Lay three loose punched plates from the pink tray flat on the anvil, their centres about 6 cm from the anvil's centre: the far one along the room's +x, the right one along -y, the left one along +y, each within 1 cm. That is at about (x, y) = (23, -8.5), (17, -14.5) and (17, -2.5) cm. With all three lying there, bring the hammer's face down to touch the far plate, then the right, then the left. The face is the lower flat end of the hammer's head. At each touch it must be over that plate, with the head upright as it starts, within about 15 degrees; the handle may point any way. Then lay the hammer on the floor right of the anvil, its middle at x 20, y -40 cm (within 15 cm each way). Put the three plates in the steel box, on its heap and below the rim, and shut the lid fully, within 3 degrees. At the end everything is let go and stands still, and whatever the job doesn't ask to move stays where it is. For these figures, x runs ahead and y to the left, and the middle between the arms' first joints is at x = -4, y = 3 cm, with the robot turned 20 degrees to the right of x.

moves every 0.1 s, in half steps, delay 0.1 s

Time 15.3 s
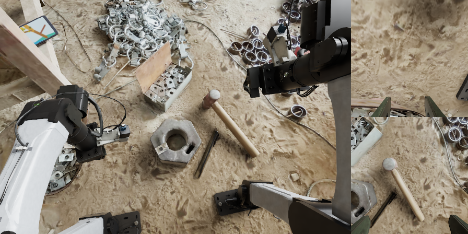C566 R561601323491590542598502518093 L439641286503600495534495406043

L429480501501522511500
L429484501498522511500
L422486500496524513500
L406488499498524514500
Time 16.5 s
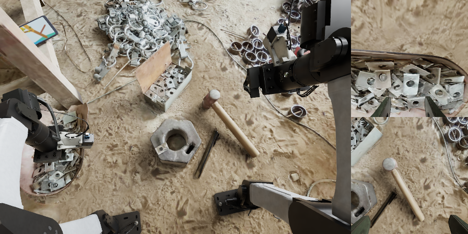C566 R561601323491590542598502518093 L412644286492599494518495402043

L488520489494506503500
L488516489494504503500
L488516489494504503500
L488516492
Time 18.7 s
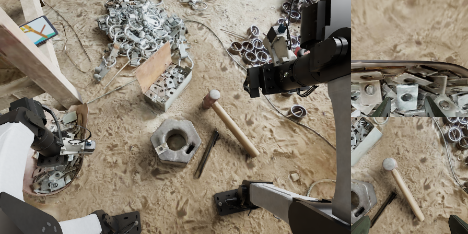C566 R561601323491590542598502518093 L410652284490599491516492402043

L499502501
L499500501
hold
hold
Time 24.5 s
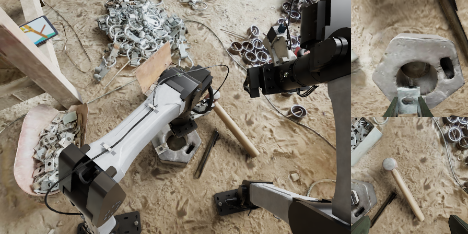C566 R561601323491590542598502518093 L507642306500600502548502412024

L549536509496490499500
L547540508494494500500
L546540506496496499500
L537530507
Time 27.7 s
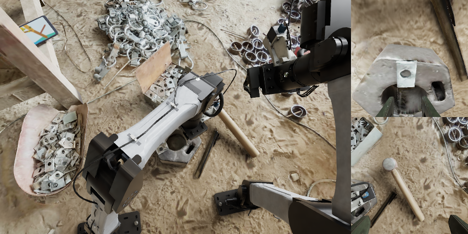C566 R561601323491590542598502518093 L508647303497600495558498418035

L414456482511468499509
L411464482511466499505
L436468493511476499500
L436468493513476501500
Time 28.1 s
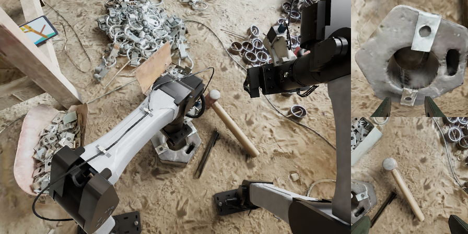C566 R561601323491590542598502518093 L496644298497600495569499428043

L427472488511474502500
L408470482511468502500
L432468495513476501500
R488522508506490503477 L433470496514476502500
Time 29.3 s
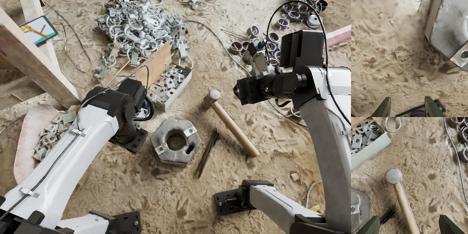C566 R555618329479583551594502535070 L464641290495600496592503461043

R461542508516470509500 L421482486507478507500
R455558508518466510500 L403484482507472507500
R463544499509472508500 L429482487507482507500
R467544495509472508500 L430482485506486508500
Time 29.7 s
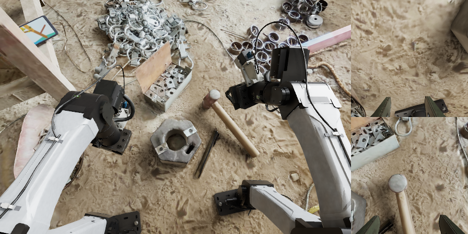C566 R551626332470578555589502546070 L453641288494600497597505475043

R467546500516470509500 L421484483506484508500
R467562500516468509500 L405486479505478510500
R471544493509474508500 L430484482506486508500
R481536491503482506500 L430484482505486510500
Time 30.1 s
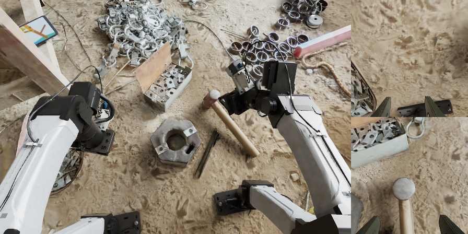C566 R547634334461573556582500557070 L442641286493600496599506487043

R487538496502490504500 L421486480505484510500
R490550496500492503500 L405486477505478510500
R493542493497494503500 L433486482505486510500
R491526492497494503500 L433484485505488510500
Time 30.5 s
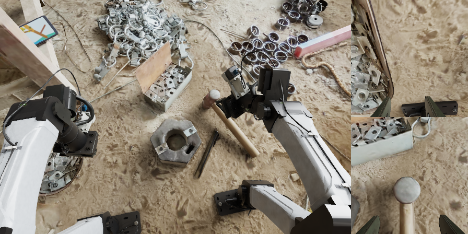C566 R546640334459572556581500559070 L431641283493600494600507501043

R491510495499494504500 L423484484506484511500
R491506495 L406484482506478511500
R493506493 L430484488505486510500
R494506495 L430486491503488511500
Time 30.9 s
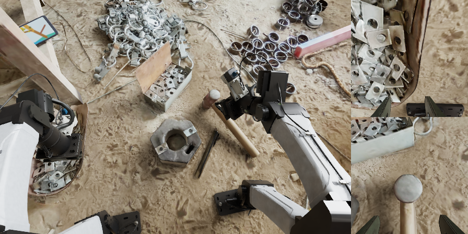C566 R545640334458571556580500560070 L421641279492600494599508513043

R496506496 L419486494503484511500
R497504497 L400486491505478512500
L425484494503486511500
L436494493503492511500
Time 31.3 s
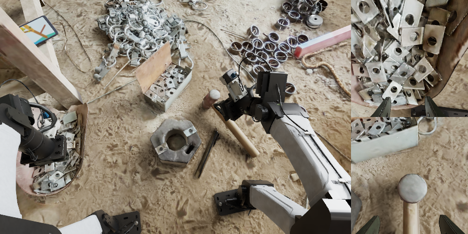C566 R544641333456571555579502561070 L411642277492599493596510525043

L442502496505496510500
L442510493503496508500
L451512488499496507500
L467508489497500506500
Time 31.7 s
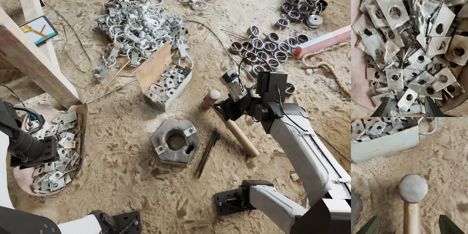C566 R544641333456571555579502561070 L403644278490599496595511529043

L477510487
L481512488
L481514488
L482514487
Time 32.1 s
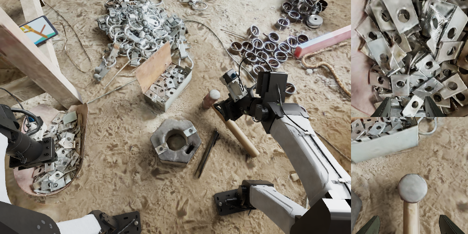C566 R545641333456571555579502561070 L402647278490599496595511529043

L482512487
L482512487
L484512488
L484506488
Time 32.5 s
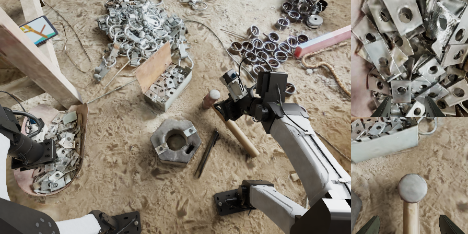C566 R545641333456571555579502561070 L401650277490599496595511529043

L487500488
L485496489
L487496491
L487496491
L487496491
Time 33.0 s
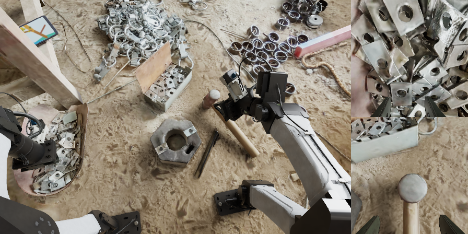C566 R545641333456571555579502561070 L400650277490599495595511529043

L490496491
L494496495
L497496497
L497496500
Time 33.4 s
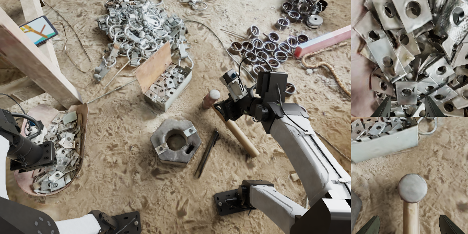C566 R545641333456571555579502561070 L399650276488599494595513528043

hold
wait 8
R492526515500502500500 L499504501
R484550526 L499510501501498499500
R484554518494504500500 L500510500
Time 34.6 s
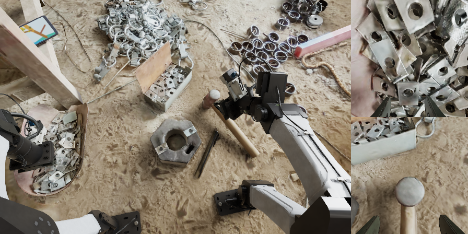C566 R545642337457569558580499561070 L398650276487599495595514528043

R481558509490504499500 L504512496
R479548514 L504514496
R478550515494502500500 L504516496
R481550507492502500500 L506516497
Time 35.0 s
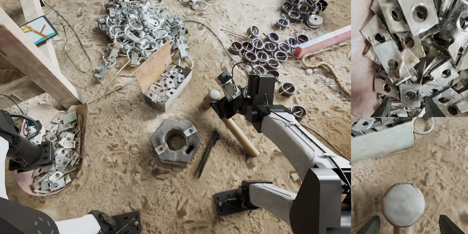C566 R543651340458570558580499560070 L398651276487599495595514529043

R483536504493500502500 L507514495
R485528502494500503500 L507514495
R485524502 L507514495
R483524501 L506514497
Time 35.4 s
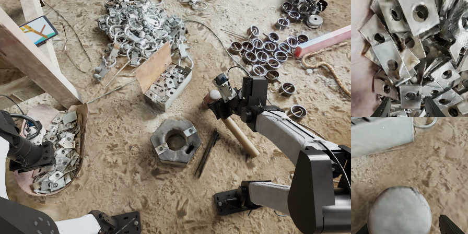C566 R542655341458570558581499559070 L398651276486599495595514529043

R483524501 L506514497
R485522502 L504512498
R485522502 L504512498
R484522499 L504512496
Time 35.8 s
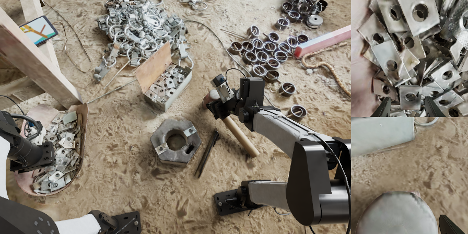C566 R541658342458570558580500559070 L398652276487599495595514529043

R486518498 L503510497
R487514496 L501508499
R489508498 L503506500
R490508496
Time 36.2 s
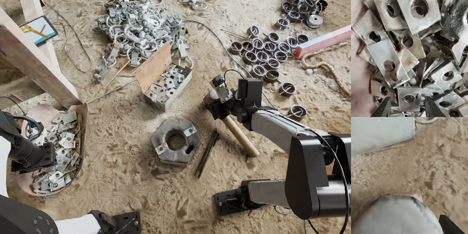C566 R541659342458570557581500559070 L398653276488599494595513529043

R490506496
R490506496
R491506498
R494504497
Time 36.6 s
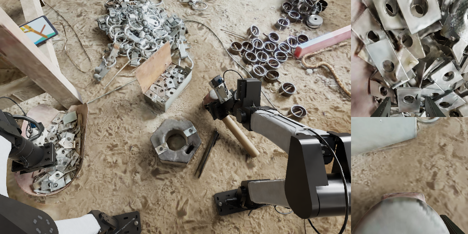C566 R540660342457571556580501560070 L398653275488599494595513529043

hold
hold
hold
hold
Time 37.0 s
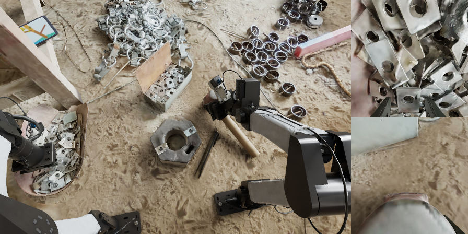C566 R539660342457571556580502559070 L398653276488599494595513529043

R500500500500500500460 L499500501500500500478
R500500500500500500460 L499500501500500500478
R500500500500500497460 L499500501500500500489
R504498504500502497460
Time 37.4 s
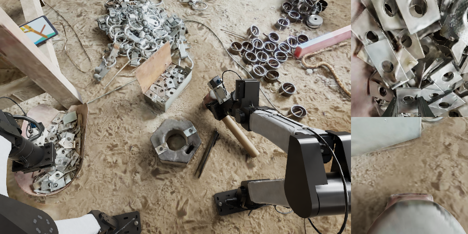C566 R538660341456571555580503560043 L398653276488599494595513529026

R504498504500502497460 L500492503
R504498504501502499460 L501484501
R504498504 L503468503500500500506
R504498504 L502450507
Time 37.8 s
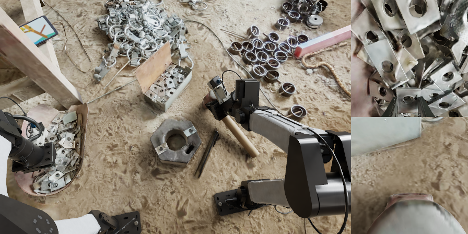C566 R538660341456571555580503560043 L399653275490599492595512529026

R504498504 L509426519506504503500
R504498504 L520414526507506504500
R504498504 L520430526509504505500
R503498503 L537448534510506507500
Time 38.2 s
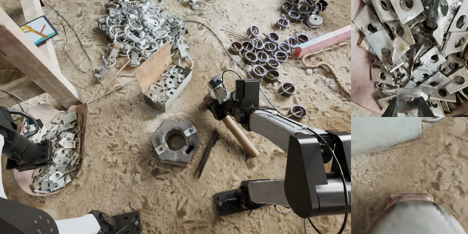C566 R538660341456571555580503560043 L402644276492599491596510525026

R503498503 L557460535510506504500
R503498503 L576462539509506502500
R503498503 L552466528510500504500
L554470527510500504500
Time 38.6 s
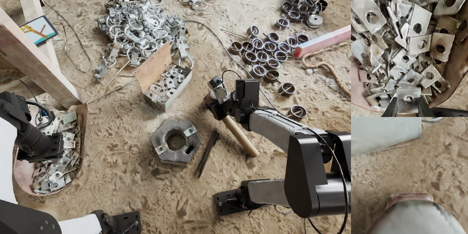C566 R538660341456571555580503560043 L412642281492599492598509518026

L562474529510500504500
L578474536510504501500
L559476524510500501500
L559478524508500500500
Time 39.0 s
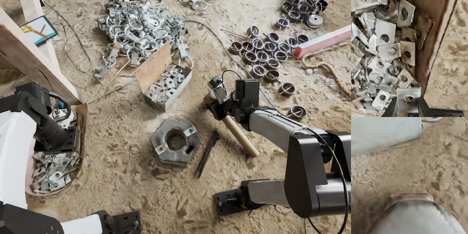C566 R538660341456571555580503560043 L422642287492600494599508513026

L566478525507500501500
L581478533508504500500
L559478527508500500500
L558478528508498500500
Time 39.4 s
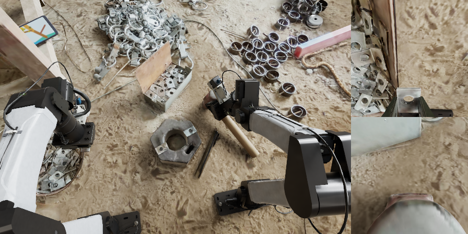C566 R538660341456571555580503560043 L433641290493600495599507508026

L564480531506500500500
L578482538506504497500
L560486530
L561486528504500498500
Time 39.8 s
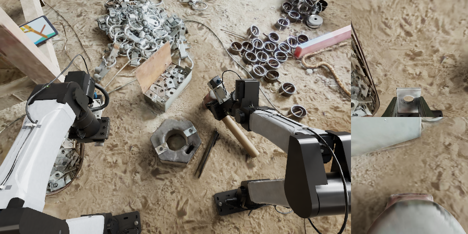C566 R538660341456571555580503560043 L444641295494600497600506503026

L567486531504500498500
L581486536506504497500
L559488527
L561488525504500498500
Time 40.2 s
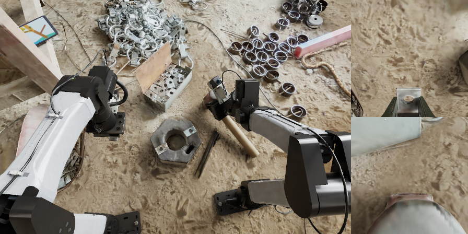C566 R538660341456571555580503560043 L455641299495600497600505498026

L568488529504502498500
L584488533504506496500
L562488524
L563490522503500497500
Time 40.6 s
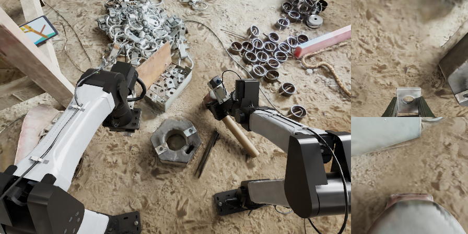C566 R538660341456571555580503560043 L466642304496600498600503493026

L571490523504502498500
L586494527506506497500
L565492518
L563494517503502497500
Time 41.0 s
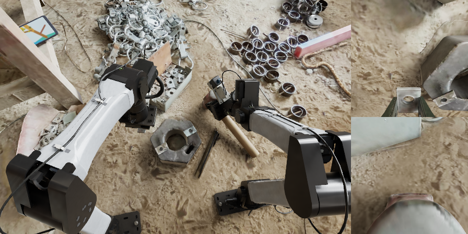C566 R538660341456571555580503560043 L477643306497600498599503488026

L571494523504502496500
L583498524504506496500
L564496515
L549506512
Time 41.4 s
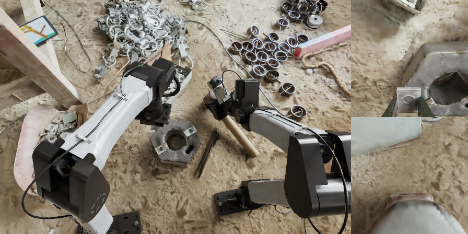C566 R538660341456571555580502560043 L488645309499600498599501484026

L539514514
L539520514
L536518511503498500500
L526508507
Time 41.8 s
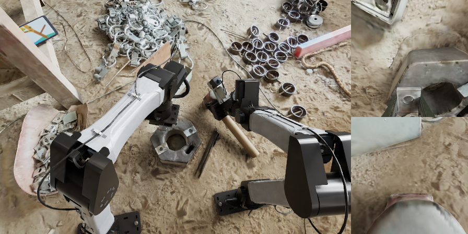C566 R538660341456571555580502560043 L493649310499600498599501484026

L517506508
L513506509
L512510505
L508516500
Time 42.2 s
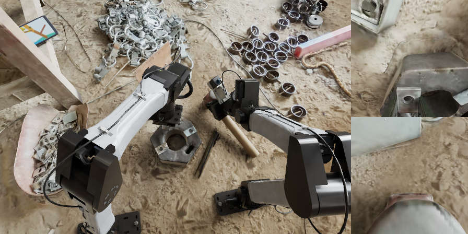C566 R538660341456571555580502560043 L494650312500600500599500484026

L505520494
L505522494
L505514494
L505508494
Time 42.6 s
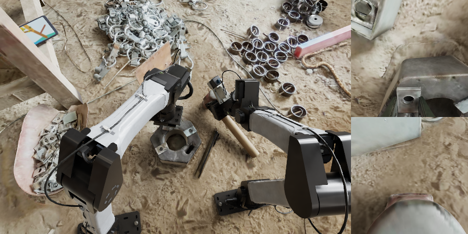C566 R538660341456571555580502560043 L495653312500600500599500484026

L505504494
L504504496
L504504496
L504502496
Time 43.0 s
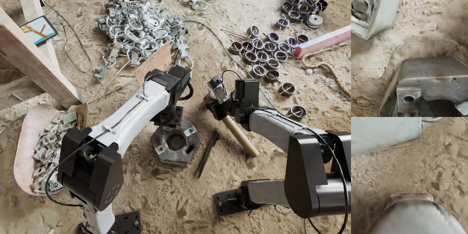C566 R538660341456571555580502560043 L495653312499600500599501484026

hold
hold
hold
hold
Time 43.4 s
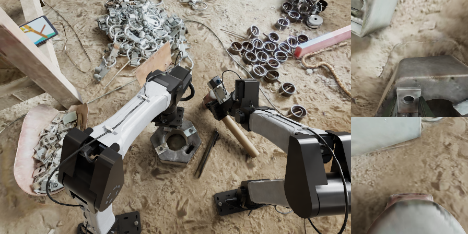C566 R538660341456571555580502560043 L496654311499600500599501485026

L497500500500500500514
L499500501500500500509
L499486501
L499472501
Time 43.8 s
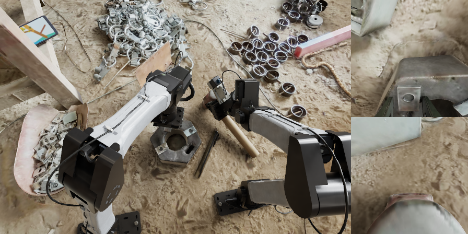C566 R538660341456571555580502560043 L496654311499600500599501485036

L500448503506506497500
L503428511514510491500
L496416507523520483500
L486404501533530476500
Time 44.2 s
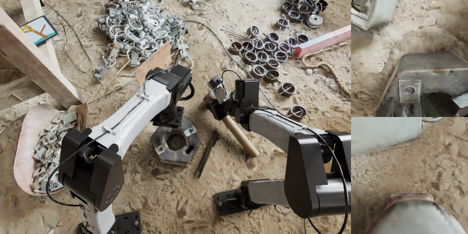C566 R538660341456571555580502560043 L495650311499600500598501482036

R500490503 L470410486538536473500
R500482503 L454428477535540473500
R500460503 L445454469531542477500
R500438503 L446466465531544477500
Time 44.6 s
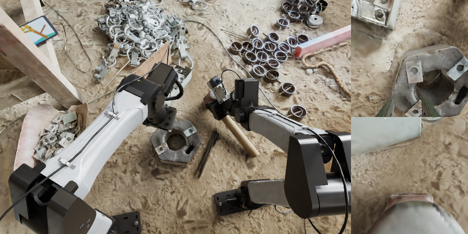C566 R539660341458573554580503559043 L489641308514597518594492467036

R497410506507498501490 L449470464531544477500
R492380515514496505490 L450468466533546476500
R483380528523492510490 L470470476525538482500
R474352541532490515490 L479472478523536483500
